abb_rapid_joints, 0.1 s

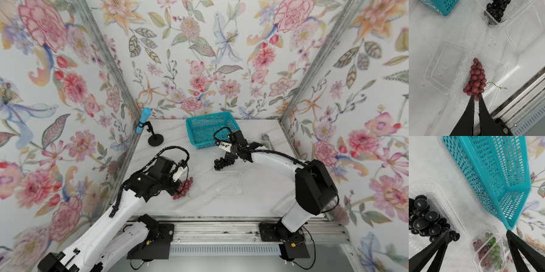R joints 32 101 70 -21 15 -46, 416 -99 119, 64 10 -76, 74 -33 58, 92. L joints -26 53 46 -55 6 12, 192 188 140, 35 -30 -89, -64 -77 0, 7. Camera -58 59 797, 64 0 -77, 0 -100 0
T_ROB_R: MoveAbsJ [31.6,101.3,70.4,-20.7,14.7,-46.3], vmax, fine, tool0;
T_ROB_R: g_MoveTo 92.3;
T_ROB_L: MoveAbsJ [-26.4,53.2,46.4,-54.5,5.8,11.6], vmax, fine, tool0;
T_ROB_L: g_MoveTo 6.5;

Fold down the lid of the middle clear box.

T_ROB_R: MoveAbsJ [31.4,102.0,69.1,-19.1,14.2,-45.7], vmax, fine, tool0;
T_ROB_R: g_MoveTo 93.6;
T_ROB_L: MoveAbsJ [-30.7,48.6,45.4,-52.6,1.7,2.7], vmax, fine, tool0;
T_ROB_L: g_MoveTo 7.1;
